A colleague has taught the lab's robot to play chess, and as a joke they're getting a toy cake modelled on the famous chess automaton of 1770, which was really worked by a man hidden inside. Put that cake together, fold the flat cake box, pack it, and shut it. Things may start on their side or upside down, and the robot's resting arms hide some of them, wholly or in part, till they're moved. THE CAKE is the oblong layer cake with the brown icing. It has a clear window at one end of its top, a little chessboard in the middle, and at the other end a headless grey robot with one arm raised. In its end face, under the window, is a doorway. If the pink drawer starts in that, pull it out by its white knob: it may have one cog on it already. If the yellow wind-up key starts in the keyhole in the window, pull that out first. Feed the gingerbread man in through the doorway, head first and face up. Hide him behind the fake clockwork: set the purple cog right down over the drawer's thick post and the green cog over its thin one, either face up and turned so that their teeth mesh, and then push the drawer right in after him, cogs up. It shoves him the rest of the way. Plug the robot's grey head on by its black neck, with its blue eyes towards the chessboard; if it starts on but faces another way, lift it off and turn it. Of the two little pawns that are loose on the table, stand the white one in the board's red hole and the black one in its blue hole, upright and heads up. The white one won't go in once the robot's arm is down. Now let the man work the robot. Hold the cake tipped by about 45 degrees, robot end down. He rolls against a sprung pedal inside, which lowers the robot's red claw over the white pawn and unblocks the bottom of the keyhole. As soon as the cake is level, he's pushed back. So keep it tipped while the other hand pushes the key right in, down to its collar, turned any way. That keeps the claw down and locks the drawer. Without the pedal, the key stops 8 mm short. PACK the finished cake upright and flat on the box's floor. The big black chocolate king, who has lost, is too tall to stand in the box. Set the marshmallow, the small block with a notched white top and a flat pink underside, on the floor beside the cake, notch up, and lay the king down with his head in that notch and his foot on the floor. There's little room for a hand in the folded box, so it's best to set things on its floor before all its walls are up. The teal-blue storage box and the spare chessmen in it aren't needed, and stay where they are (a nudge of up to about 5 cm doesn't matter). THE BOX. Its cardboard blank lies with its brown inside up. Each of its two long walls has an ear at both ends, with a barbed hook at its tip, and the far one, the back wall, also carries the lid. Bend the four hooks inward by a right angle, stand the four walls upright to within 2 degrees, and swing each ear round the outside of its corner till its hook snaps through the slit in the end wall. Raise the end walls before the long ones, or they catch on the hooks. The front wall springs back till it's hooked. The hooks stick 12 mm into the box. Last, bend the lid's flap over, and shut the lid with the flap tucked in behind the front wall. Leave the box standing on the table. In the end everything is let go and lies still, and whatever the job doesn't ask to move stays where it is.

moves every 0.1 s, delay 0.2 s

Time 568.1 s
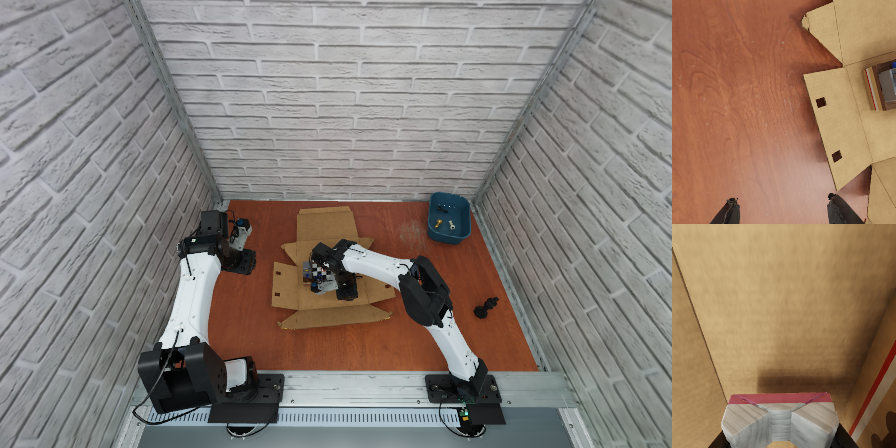C551 R514720349517599504492497600049 L435678354506591541598501482047

R500509502
R499509503
R498509503
R499507502
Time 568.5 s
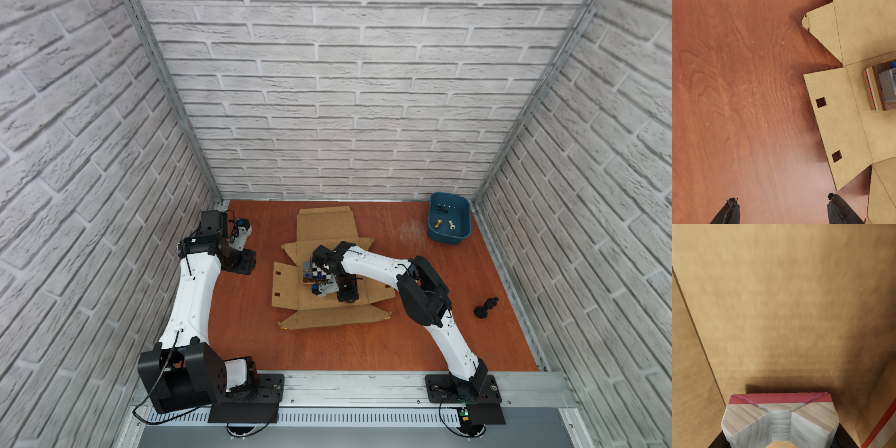C551 R515723349518598503492498600049 L435678354506591541598501482047

R499504503
R499503503
R499503503
R499503502
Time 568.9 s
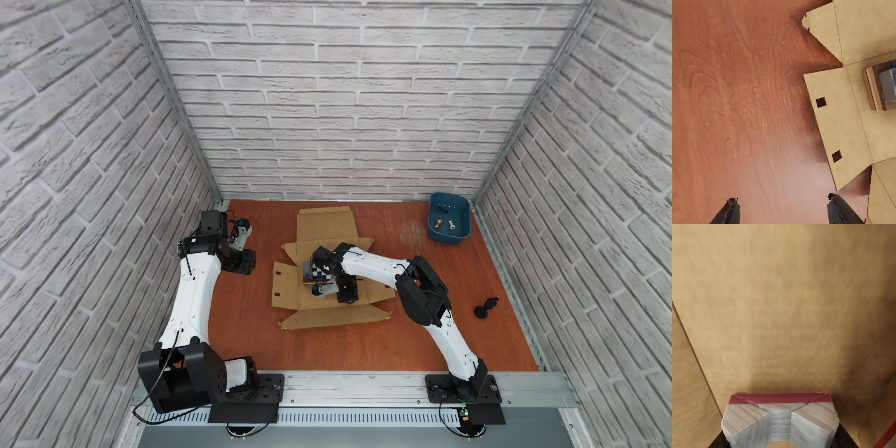C551 R515724349518598503492498600049 L435678354506591541598501482047

R499503503
R499503503
R499503503
R499502503
R499503503
R499502503
R499502502
R499503502
R499502502
R499502502
R499502502
R499502502
R499502503
R499502502501500501515
R500502502501500501515
R500502502501500500509
R500502497
R500502497
